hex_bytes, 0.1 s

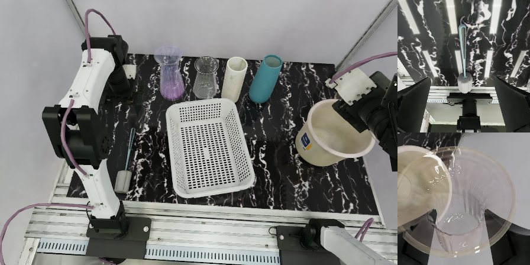R 436 465 320, 26 52 81, 57 -76 31, 65. L -245 657 413, 0 100 1, 100 1 -6, 85. Camera 810, 1 89 45, 100 -2 0

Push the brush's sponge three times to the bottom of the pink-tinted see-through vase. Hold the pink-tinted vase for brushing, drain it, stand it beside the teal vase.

7D07D781C7AC76C768AFC800800800800800800001
